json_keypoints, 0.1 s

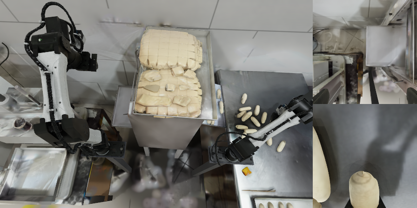R 234 -668 25, -1 4 -100, -40 -92 -4, 21. L 273 363 487, 45 2 -89, 1 -100 -2, 94. Camera -183 43 1047, 46 2 -89, 5 -100 0
{"right": {"points": [235.5, -673.2, 144.4, 242.4, -649.0, 25.3, 226.0, -686.8, 23.8]}, "left": {"points": [218.8, 360.4, 594.1, 273.7, 305.8, 486.1, 272.1, 419.8, 487.9]}}

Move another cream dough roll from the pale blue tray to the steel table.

{"right": {"points": [233.7, -675.9, 137.6, 239.5, -655.2, 17.8, 223.4, -692.2, 17.4]}, "left": {"points": [218.6, 360.3, 594.2, 273.6, 305.7, 486.3, 272.0, 419.7, 488.1]}}
